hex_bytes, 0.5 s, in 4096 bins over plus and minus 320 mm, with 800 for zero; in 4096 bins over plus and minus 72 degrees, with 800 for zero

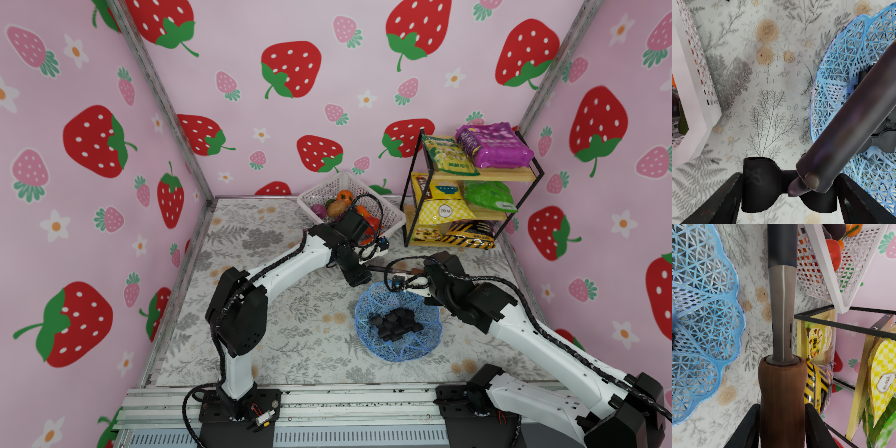R 243 708 399, -5 69 72, 7 -71 70, 30. L 69 750 437, 40 90 17, 38 0 -93, 64. Camera 885, 0 77 63, 100 0 0

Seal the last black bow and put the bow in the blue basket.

6937C47E28B676095EDF67DF7FA7F280381280D6B0
